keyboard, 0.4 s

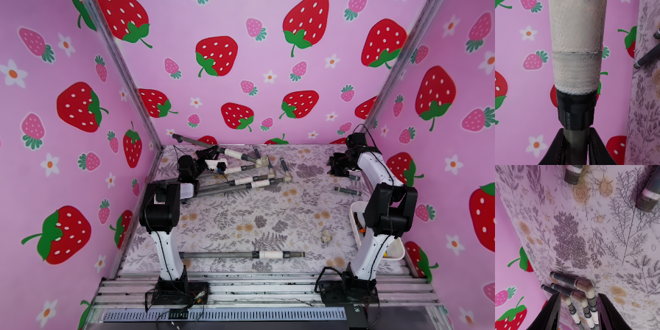R 367 762 608, -22 87 45, -5 45 -89, 38. L -156 698 677, 56 -3 82, 18 98 -9, 21. Camera 894, -1 77 64, 100 2 0

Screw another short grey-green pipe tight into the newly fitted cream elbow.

R> d42 f15 w17 k4 e9 l5 L> x21
